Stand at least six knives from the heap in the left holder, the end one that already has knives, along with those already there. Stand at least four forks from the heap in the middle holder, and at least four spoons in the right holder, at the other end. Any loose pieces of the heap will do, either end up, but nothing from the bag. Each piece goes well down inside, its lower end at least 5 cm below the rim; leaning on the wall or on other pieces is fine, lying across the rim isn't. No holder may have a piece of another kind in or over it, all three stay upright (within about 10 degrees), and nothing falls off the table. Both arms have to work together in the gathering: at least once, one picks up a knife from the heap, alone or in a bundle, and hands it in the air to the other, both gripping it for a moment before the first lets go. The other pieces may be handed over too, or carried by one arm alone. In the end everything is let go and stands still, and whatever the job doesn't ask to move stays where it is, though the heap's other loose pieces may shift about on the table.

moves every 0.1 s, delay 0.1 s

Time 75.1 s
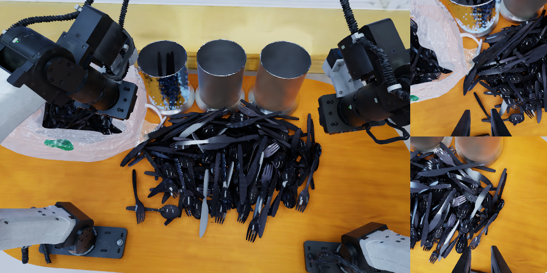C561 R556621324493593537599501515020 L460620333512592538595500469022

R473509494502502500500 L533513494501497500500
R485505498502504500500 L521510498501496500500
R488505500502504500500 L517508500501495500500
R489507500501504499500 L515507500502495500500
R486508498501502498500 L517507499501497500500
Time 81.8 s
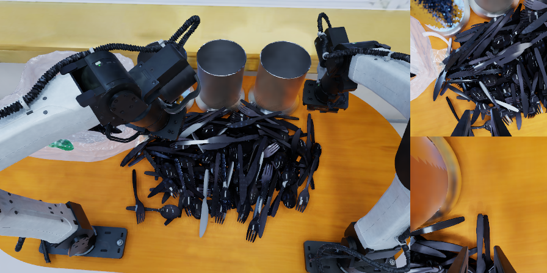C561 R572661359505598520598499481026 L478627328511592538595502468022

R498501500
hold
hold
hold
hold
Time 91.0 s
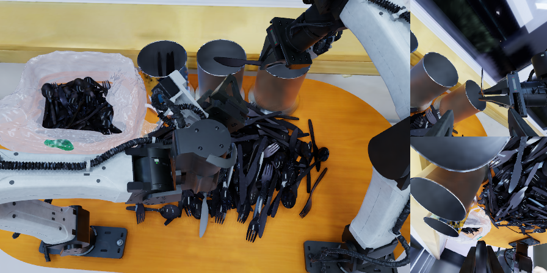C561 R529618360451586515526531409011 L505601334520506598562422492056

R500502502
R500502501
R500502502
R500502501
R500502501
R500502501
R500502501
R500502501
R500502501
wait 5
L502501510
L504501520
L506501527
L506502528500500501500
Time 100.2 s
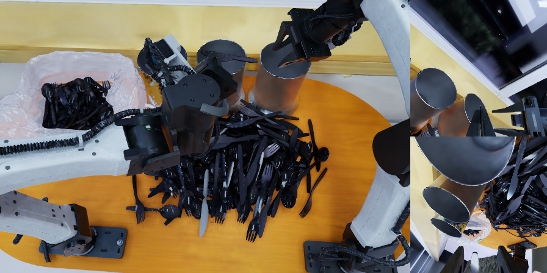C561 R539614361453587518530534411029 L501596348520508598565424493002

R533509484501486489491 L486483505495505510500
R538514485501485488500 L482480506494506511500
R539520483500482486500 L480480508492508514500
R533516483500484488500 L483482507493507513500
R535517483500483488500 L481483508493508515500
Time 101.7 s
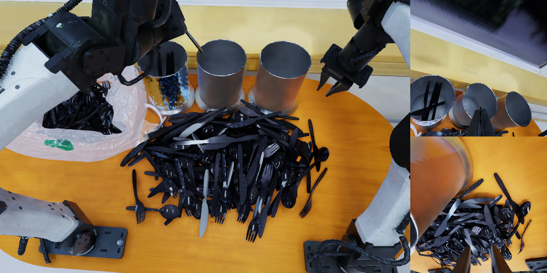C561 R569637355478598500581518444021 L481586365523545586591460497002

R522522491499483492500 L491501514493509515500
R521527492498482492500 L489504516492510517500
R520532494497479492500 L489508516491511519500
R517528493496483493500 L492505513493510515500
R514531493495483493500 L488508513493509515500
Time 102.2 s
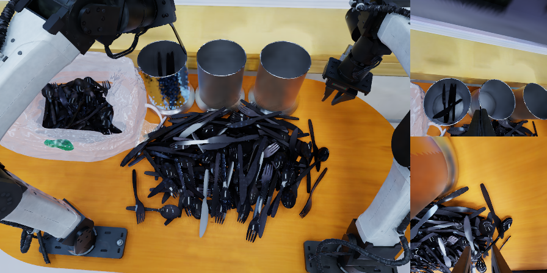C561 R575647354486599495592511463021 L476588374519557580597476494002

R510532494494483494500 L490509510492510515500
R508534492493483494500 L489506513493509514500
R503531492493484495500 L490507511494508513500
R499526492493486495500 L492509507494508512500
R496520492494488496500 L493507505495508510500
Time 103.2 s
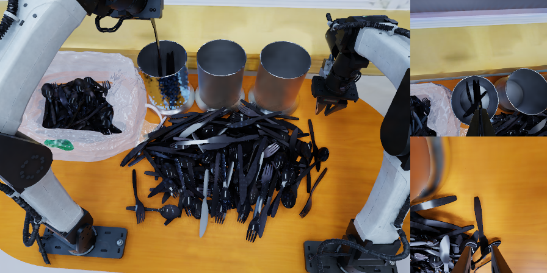C561 R574660355495599488599504486021 L470594380513571570599497484002

R496512488493493497500 L496501504498504505500
R499509489494495497500 L497500504499503504500
R501507489495496497500 L498498503500503502500
R503506489495497498500 L499498502500503502500
R502506489495497498500 L500497503
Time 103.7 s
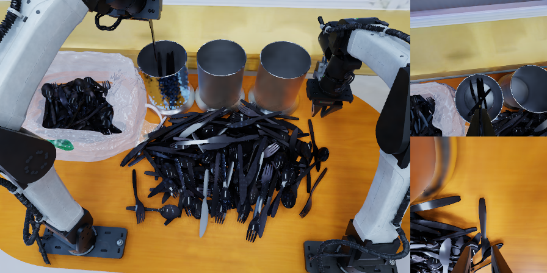C561 R573662355496599487599503490021 L469595381512572568599500483002

R502506489495498498500 L500497503
R502505489495498498500 L500498502
R501504491496499499500
R501502493497499499500
R500500495
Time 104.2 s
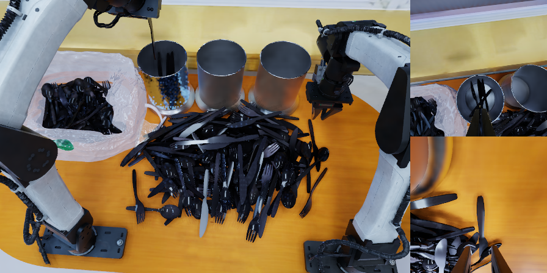C561 R573663353498599484600501492021 L469594381513572568598501481002

R500499496
R500499496
R500499497
hold
hold
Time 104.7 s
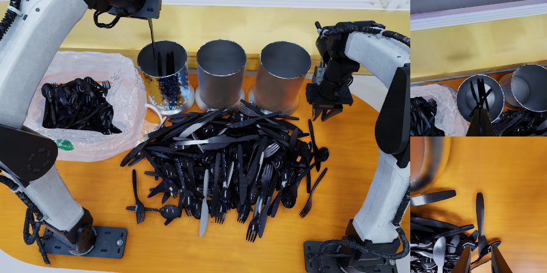C561 R573663352498598483600500493021 L469595381513572568598501480002

hold
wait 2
R500506502502501500500 L500510501
R500512503503501500500 L500522502
R500516505506501500500 L500536502
R500517512509501500500 L500536501503499498500
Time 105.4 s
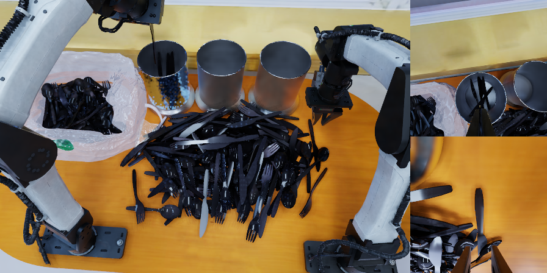C561 R573667349499598479600500493021 L469605381510577563598503481002

R499514516511501500500 L501521501508499496500
R499511519512501500500 L502513504511499494500
R499510519512501500500 L502514505511500494500
R499508518511501500500 L502516505510500495500
R499507518510501500500 L502517505509500495500
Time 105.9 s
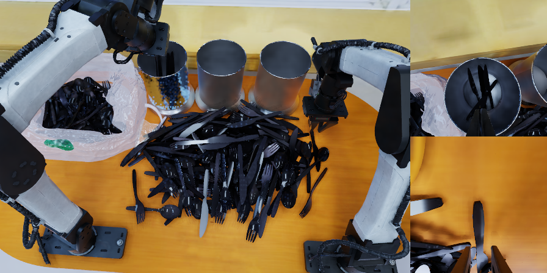C561 R574674349499598483600500493021 L468623381509578562598504481002

R499505517509501500500 L503513505510500495500
R499504516508501500500 L503507504510499495500
R499503513507501500500 L503498504510499495500
R499504512506501500500 L503494504509500495500
R499504511506501500500 L502494503508500496500
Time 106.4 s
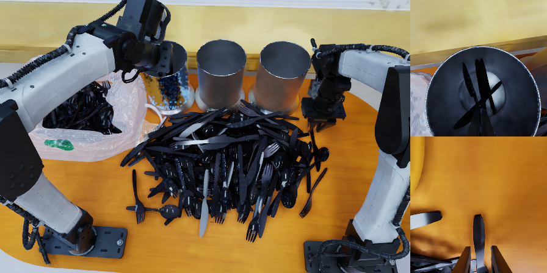C561 R574676351499599486600500493021 L469633382510577563598503481002

R499504511505501500500 L501496501507500496500
R499504510505501500500 L500497499506500497500
R499503510505501500500 L500495499506500497500
R499505510505501500500 L500495499506500497500
R499505510505501500500 L500495499506499497500
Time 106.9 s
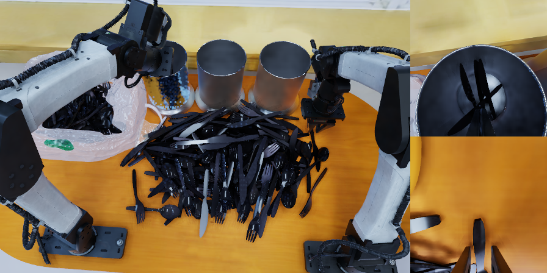C561 R574677351499599487600500493021 L469636382511576565598502481002

R499505510504501500500 L500495499505499497500
R499506510504501500500 L500493499505500497500
R499507510504501500500 L500493499505500497500
R499507510504501500500 L499493498505500498500
R499507510504501500500 L499493498505500498500
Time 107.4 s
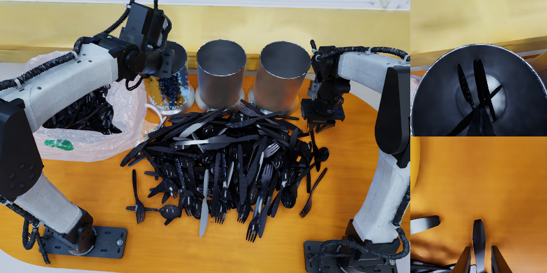C561 R574677351499599487600500493021 L469638382511575565598502481002

R499507510504501500500 L500491498505500498500
R499507510504501500500 L499490498505499498500
R499507510504501500500 L499490498504499498500
R499507510504501500500 L499490498504500498500
R499507510504501500479 L500490498504500498517
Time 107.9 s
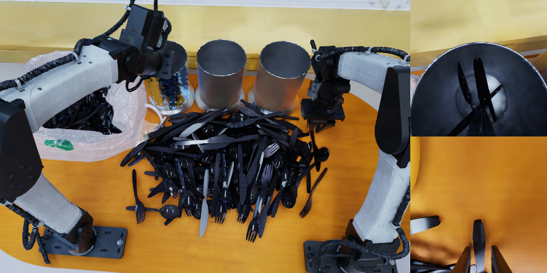C561 R574677351499599487600500493021 L469638382512574566598502481002

R499507510504501500479 L500492499503500498517
R499506510504501500490 L501496500502500499511
R499506510504501500490
R499506510504501500490 L500503499
R499506510504501500490 L500502499
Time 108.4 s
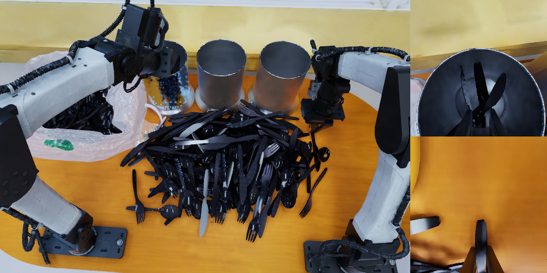C561 R574677351499599487600500493010 L469636382513572568598501481018

R499506510504501500490
R499506510504501500490
R499505508503501500490
R499505508503501500490
R499505508503501500490
R499505508503501500490
R499505508503501500490
R499505508503501500490
R500500507503501500490 L500496499
R501494507503501500490 L500491499
R502482504503501500490 L499481495
R504470504504501500490 L498472492
R505456501505501500490 L497469487498497499509
R505442497506500501490 L496470483497495498509
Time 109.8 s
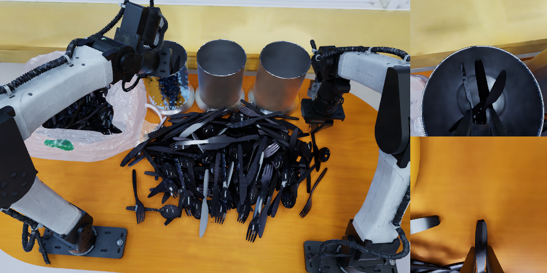C561 R574676351499599487600500493010 L468632381513572568598501481022

R505437496507499501490 L496480481495494498505
R504433494510497502490 L495490480493493499500
R503435491511496503490 L494494481492492499500
R503435487512495504490 L493495482492491499500
R503447490510496504490 L494493486495492500500
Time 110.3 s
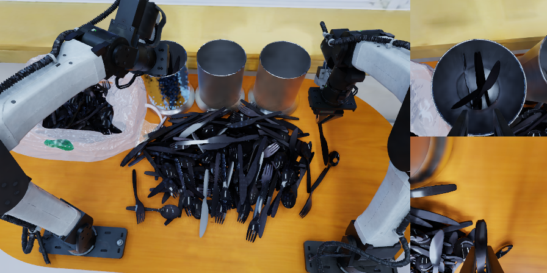C561 R574658349499600496600501496010 L468629374511577563599497486026

R501448490511495505490 L493493486495492500500
R498447491512494506490 L493494485495491500500
R495439490515493507490 L493494484495490499500
R495446493514495507490 L494493487496492500500
R492444493514494507490 L493494487496492500500
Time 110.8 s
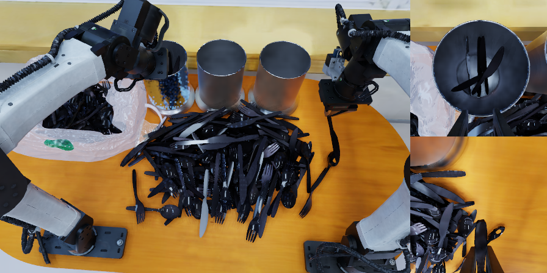C561 R574644346496600507600504503010 L467630369508581558600495493026

R489445493514494508490 L493495486496491500500
R487439492516493508490 L492496484495491499500
R488447493514494508490 L493495487496492500500
R485446493515493508490 L492496487495492500500
R481446493515492508490 L493499485495492500500
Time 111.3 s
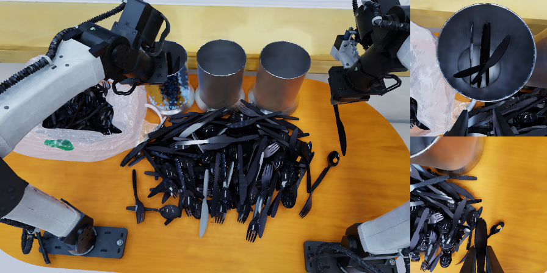C561 R572631345491598518599508509010 L466631365506584553600493500026

R477441493516491508490 L493499483494491500500
R480448493515492507490 L494498486496493500500
R478448494516493508490 L493500486495492501500
R475449494515493508490 L493501485494492501500
R469443496518491509490 L492504482493491501500
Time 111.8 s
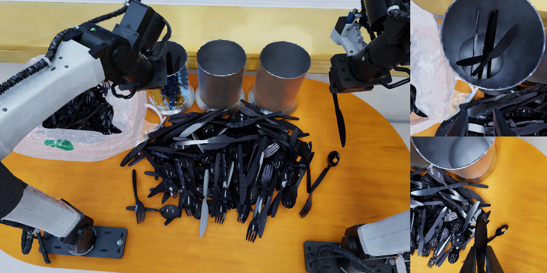C561 R565619345486595527598510518010 L465632362504587549599492507026

R475450497516493508490 L493502485494493501500
R475452497516494509490 L492503485494493501500
R472451499516495509490 L492504483493492501500
R465446501518494511490 L492506480492492501500
R473452500516496510490 L493505482493493501500
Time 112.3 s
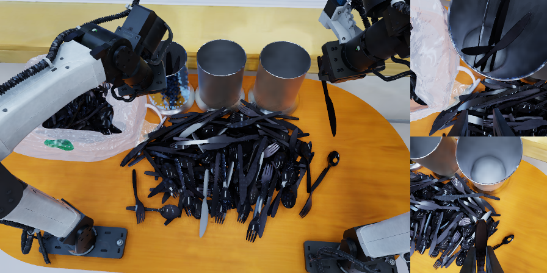C561 R555607346478590538595510529010 L464634358502590544598491515026

R472456504516496510490 L493507481492493501500
R468457508517496511490 L493509480491493501500
R460451512520494512490 L492511477490492500500
R470456513518496511490 L493510480491494501500
R470459517518497510490 L493512478490494501500
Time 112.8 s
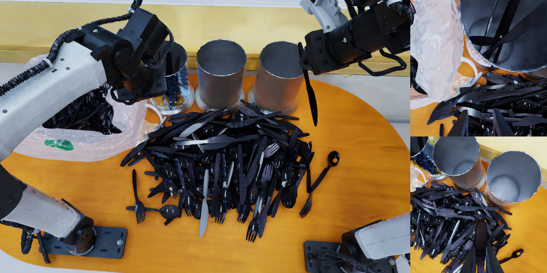C561 R543599347470584545591512539010 L463635355500592540597490522026

R466461520519497510490 L494512478490494501500
R457459523521495511490 L493514475489493500500
R469461520519497510490 L494512478490494501500
R470459523520498511490 L493511477490494501500
R467458525521498511490 L494511477490493501500
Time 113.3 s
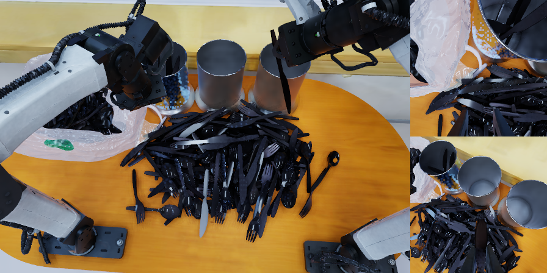C561 R531596351463578551588512547010 L463638351499594535595490529026

R458457527522496512490 L493513475488493500500
R468460523519498511490 L493511478490494501500
R469459524520498512490 L492511477489494501500
R467458525522497513490 L492512476489493501500
R458458527523496514490 L491513474488492501500
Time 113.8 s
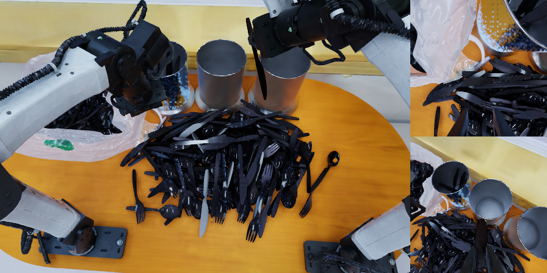C561 R518594357455569557584510554010 L463641348500596529593490535026

R467464522519497512490 L492511477490494501500
R467470524518497511490 L492511477489494501500
R466471525519496511490 L492511476489493501500
R459471527521494511490 L491513475488492501500
R468471522519495510490 L491511477489494502500
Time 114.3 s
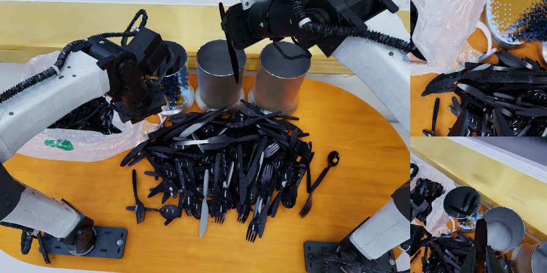C561 R504592365447558562580508560010 L462644344500597523590490542026

R468472522519495510490 L491510477489494502500
R467470523520496510490 L491510476489493501500
R459471526521495510490 L490513474488492501500
R468473520518496509490 L490510476489493502500
R469472521516497509490 L491510476489493502500
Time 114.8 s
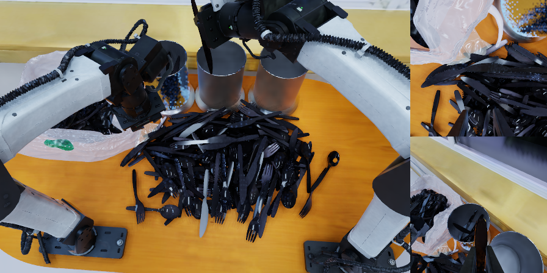C561 R491597372442550564575504565010 L461648340500599517588492548026

R469467522515498509490 L491510476488493502500
R464466524515499509490 L490512474487492502500
R470465519514499509490 L491510476488494502500
R476467515512499509490 L490510477489494502500
R481465514512500509490 L490509478489494502500
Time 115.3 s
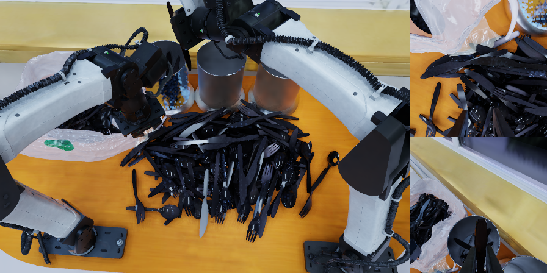C561 R479602379440548564574503567010 L461651336501599511585493553026

R481463515512500509490 L490508479489494502500
R481465513512500509490 L490506480490494502500
R484466511511500508490 L490506481490495503500
R489464509510500508490 L490506482491495503500
R491463509510501509490 L490505483491496503500
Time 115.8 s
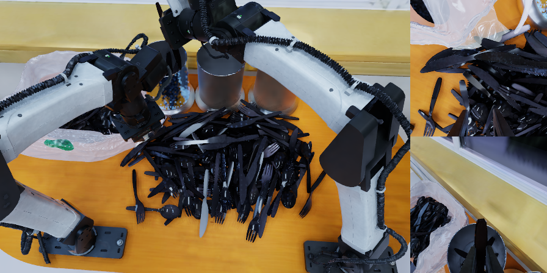C561 R474604382440546565574502567010 L461652335502600508583494556026

R493464507510501508490 L489505483491496503500
R492467507509500508490 L489505483491496503500
R490468508509500508490 L489505483491496503500
R490468508509500508490 L490505482491496503500
R491467506509500508490 L490504483492496504500
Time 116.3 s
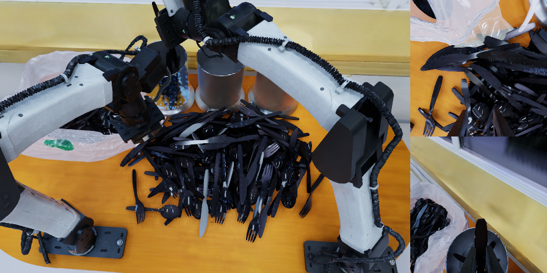C561 R472605384440546565574501567010 L461653334503600506582495557026

R494465505509500508490 L490503484492496504500
R496462504510500509490 L490503485493497504500
R497461504510500509490 L490503485493497504500
R497462504510500509490 L490503485493498504500
R497463504509500508490 L491502486493498503500
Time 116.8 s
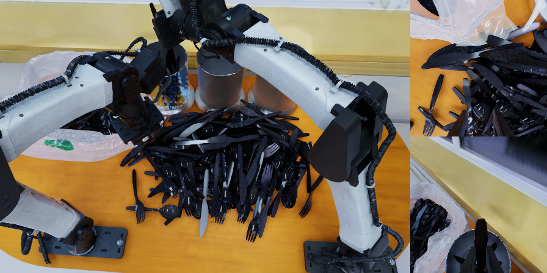C561 R471605384440545566574501567010 L460654333502600504581496559026

R498465503508500508490 L493501489494499503500
R499470502507500506490 L495501492496499502500
R500479501505500504490 L497500495
R501488500502500502490 L499500498
R502491499
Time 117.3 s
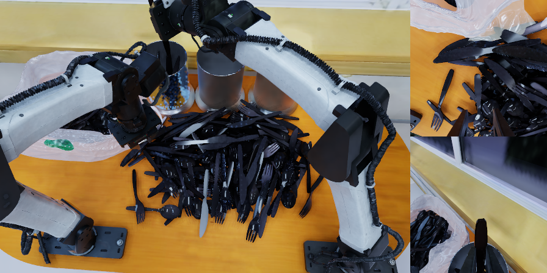C561 R470598385437537568574501567010 L458654330499600499580501560026

R502494499
R502498499
R502499499
R502499499
R502499499
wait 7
R500499498
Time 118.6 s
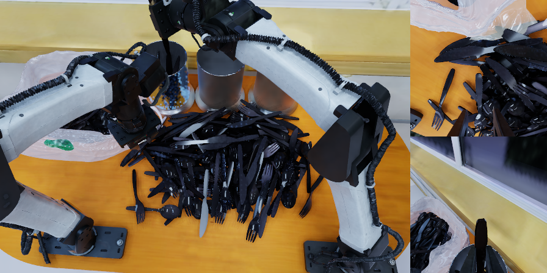C561 R470597385437537569574501567010 L458654330499600499580502560026

hold
R500498499
R501498500
R500507500501500501509 L500506501
R498517499 L500512500
R496533500 L500518500
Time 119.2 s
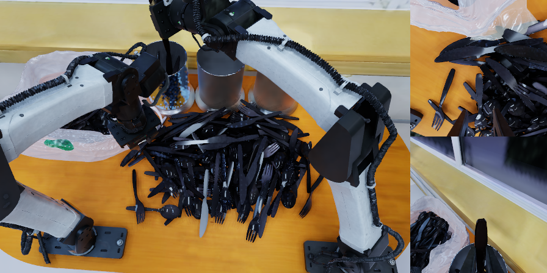C561 R470598384437537568574501567011 L458655329499600498580502560026

R494544503 L502521502
R492539504 L503517504
R493537504 L504516506502499499500
R493532504504500503500 L504517506
R494530503503500503500 L504516505
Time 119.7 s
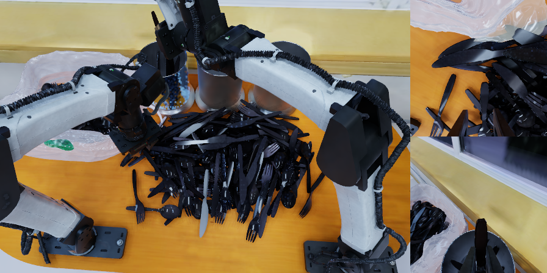C561 R470614384438539568574501567011 L457661328499600498580502560026

R494530502503500503500 L503516504
R494525503503500503500 L503515504
R494527502503500502500 L503514504
R495523502 L503512503
R495523502 L503511503
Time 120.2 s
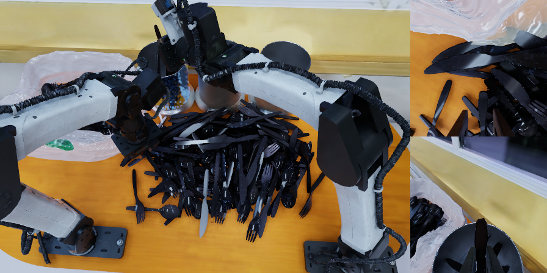C561 R470621385437537568574501567011 L457664329499600499580501560026

R495525501 L502511503
R495527501 L502512502
R496530501 L501511502
R496528501 L501510502
R496530501 L502510502
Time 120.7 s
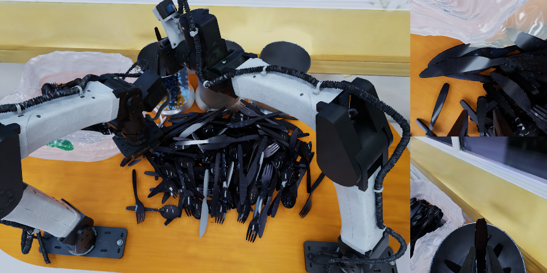C561 R470622385437535569574501567011 L458666329500600500580501560026

R496532501 L502511501
R496532501 L501511501
R496532501 L501510501
R496531501 L501510502
R496532501498500498500 L502509502
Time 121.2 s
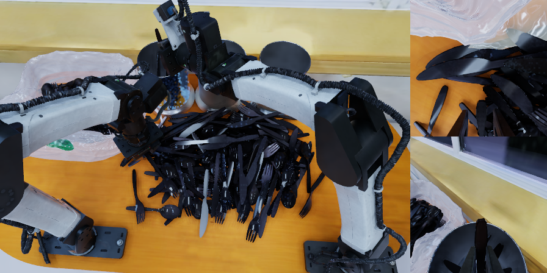C561 R470623385436533570574501567011 L458667329500600500580500560026

R496532501497500498500 L501508501
R496532501497500497500 L501507501
R496532501497500497500 L501507501
R496531501497500497500 L501507501
R496531501497500497500 L501506500
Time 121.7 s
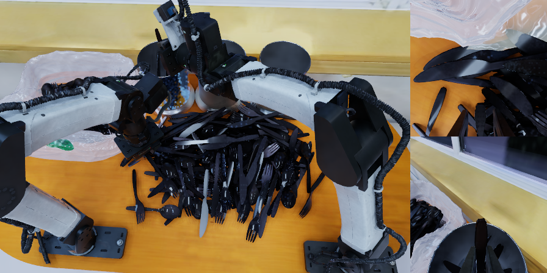C561 R470624385436533570574501567011 L458669329499600499580501560026

R497527500497500497516 L501503500500500500495
R498516500498500498516 L501501500500500500495
R500503501500500500510 L501500500500500500494
R500495501 L500500500500500500494
R500495501 L500500500500500500494
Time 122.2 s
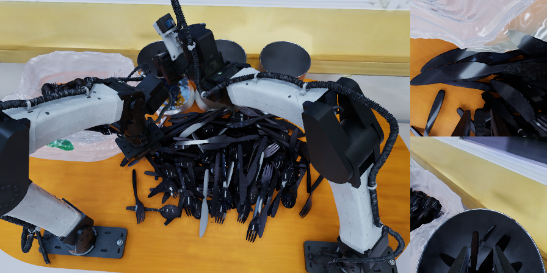C561 R469632385437537568574501568025 L458669329499600499579501561019

R501497501 L500500500500500500494
R501497501 L500500500500501500494
R501497501 L500500500500500500495
R501498501 L500500500500500500495
R501498500 L500500500500500500495
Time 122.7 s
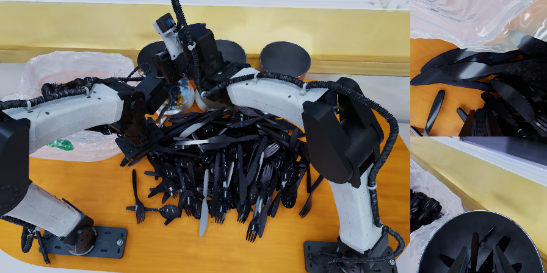C561 R469631385437536568574501568025 L458669329499600499579501561011

R501498501 L500500500500500500495
R501498500 L500500500500500500495
R500498500 L500500500500500500507
R500498500
R500498500
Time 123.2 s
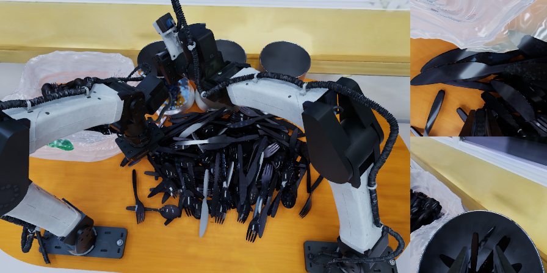C561 R469631385437536568574501568025 L458669329499600499579501561011

R500498500
R500498500
R500498500
R500498500
R500498499
R500498499
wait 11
R502490498 L500500500500500500490
R503482496
R511475485501497497500
R518467475502494494500
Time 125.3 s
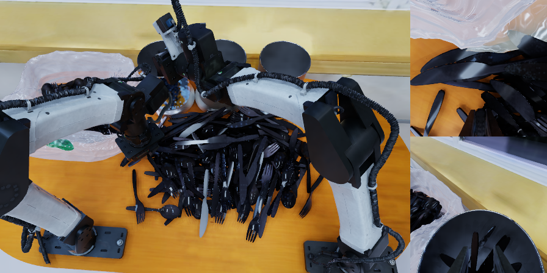C561 R469630384437537568574501568025 L458669329499600499579501561011

R517471477502494495500
R518484472501490490500
R518503468500485485500
R523519462498482479500
R526519461499480477500
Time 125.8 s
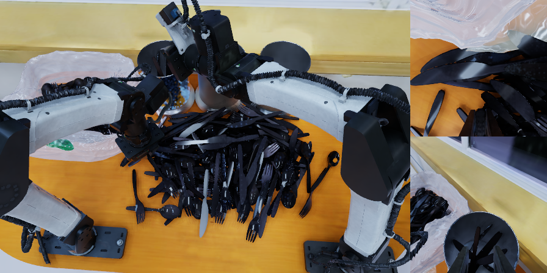C561 R476620374434540563566491575025 L458669329499600499579501561011

R528515461500479478500 L500494500
R528515460501478478500 L500489500
R528519458501478478500 L502477502502502500491
R528522458500478478500 L503466504504504500491
R528524458499478478500 L507453509509508500491
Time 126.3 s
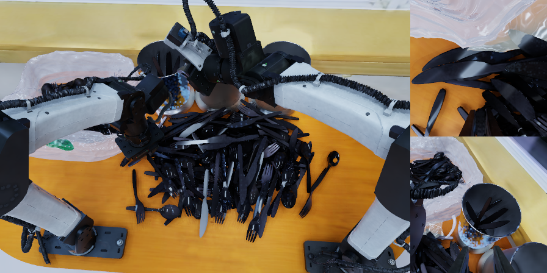C561 R486622360433554550543474586025 L458667330499600499579502561011

R528524459499479478500 L509446511512512501491
R522521468498483483500 L505455507511511502491
R521521468498484484500 L503456510512512503491
R522522468498484484500 L502456511513513505491
R522521470497486485500 L503456513514513504491
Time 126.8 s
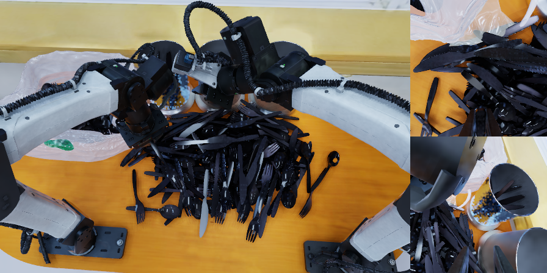C561 R493626350436566540520465591025 L463654334501600509585495552011

R523519468497485485500 L506452516516514504491
R524519467497484484500 L506450517517515504491
R522520468497485485500 L506454517516514504491
R523521466496485485500 L507453519517514504491
R524522464496484484500 L508452520517514504491
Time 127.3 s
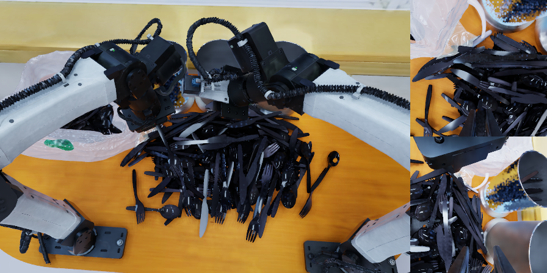C561 R500629342442575533501460592026 L469641340502597525592488538011

R522521466496485485500 L507455519516513504491
R523521465497485484500 L510455521517514504491
R525522464497485483500 L510457522517515505491
R523521466497486484500 L510461521516513505491
R524521465497485483500 L513460524516514506491
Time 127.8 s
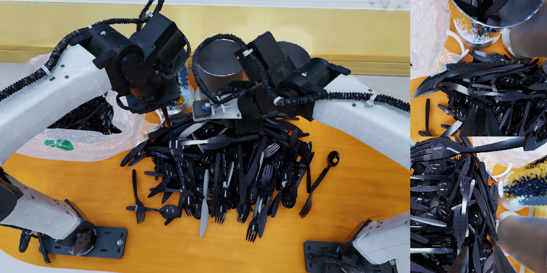C561 R507633333450583525479461589026 L474626347507591541597484520011

R526522465498485482500 L515460526517514506491
R525522467497487482500 L514462525516513505491
R527522466497486482500 L515460526517513504491
R528522465498486481500 L518457529519514504491
R527521467497487482500 L518459528519513503491
